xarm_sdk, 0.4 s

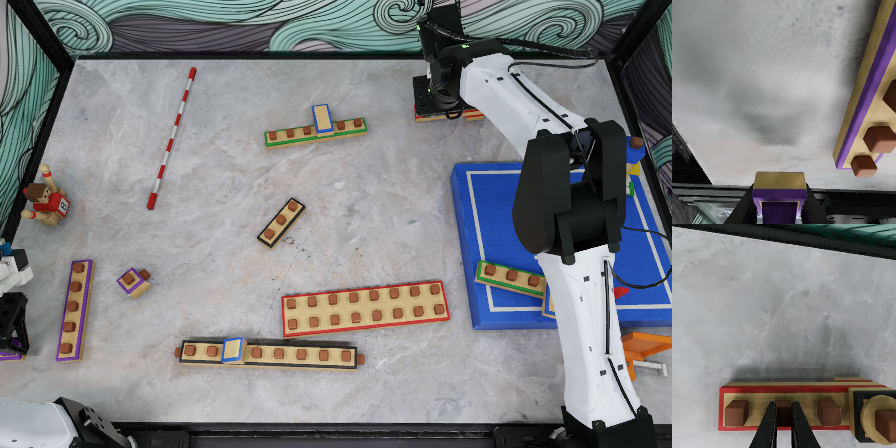R 597 -186 40, 50 -13 -85, 2 -99 16, 13. L 142 470 49, -27 -1 -96, 5 -100 0, 31. Camera -3 7 717, 45 0 -89, 0 -100 0
right.set_servo_cartesian([596.7, -186.2, 39.8, 169.3, -29.7, 6.7])
right.set_gripper_position(114)
left.set_servo_cartesian([141.7, 469.5, 48.6, -179.8, 15.7, 3.0])
left.set_gripper_position(277)

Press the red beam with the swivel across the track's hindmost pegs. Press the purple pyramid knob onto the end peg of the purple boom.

right.set_gripper_position(0)
left.set_servo_cartesian([146.6, 426.5, 64.6, -180.3, 15.4, 5.6])
left.set_gripper_position(161)
